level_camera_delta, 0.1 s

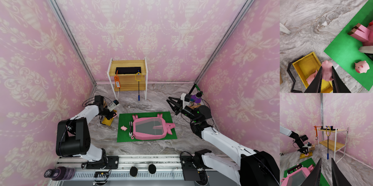R 190 506 359, -78 -12 61, 62 1 79, 25. L -212 730 372, 40 87 29, 69 -8 -72, 22. Camera 797, 0 77 63, 100 0 0

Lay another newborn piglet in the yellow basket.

R500500500500500500501 L476488523505470504498
